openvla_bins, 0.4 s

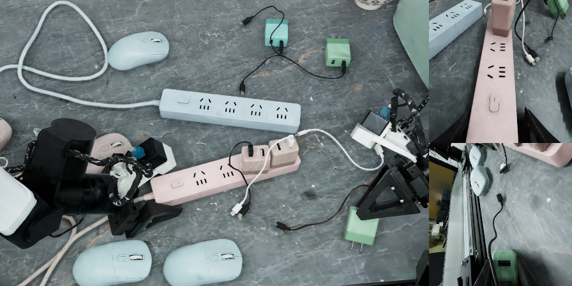R 217 94 735, -80 56 22, 19 -12 97, 25. L -72 77 775, 81 6 58, 31 80 -51, 63. Camera 724, 0 -50 -87

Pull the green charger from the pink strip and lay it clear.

131 122 126 130 126 127 109 140 124 131 125 122 132 177
